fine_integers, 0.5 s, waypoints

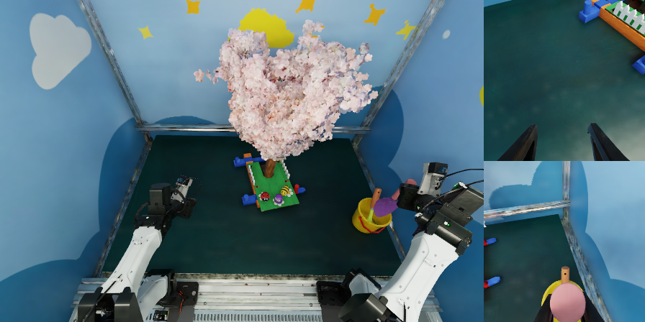R 242 -453 307, 85 -24 -47, -27 -96 0, 23. L 298 263 123, 72 -27 -64, -35 -94 0, 47. Camera -126 62 870, 64 0 -77, 1 -100 1
24245,-45297,30683,25561,-3457,15359,2329,29804,26278,12281,26745,-4826,12439,4707

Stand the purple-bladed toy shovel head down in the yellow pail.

22489,-44831,23809,25027,-3395,16125,0,29814,26274,12275,26739,-4833,12450,4734
